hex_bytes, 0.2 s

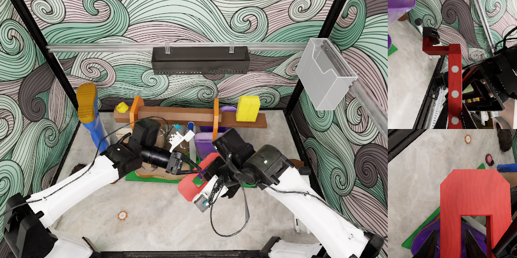R 35 614 301, -48 85 20, -65 -50 57, 35. L 1 585 331, 94 27 -20, 12 -83 -55, 14. Camera 888, -1 77 64, 100 1 0

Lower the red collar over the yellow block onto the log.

7FB7FF7FF8008008009D57FD7FB7FF800800800FFF
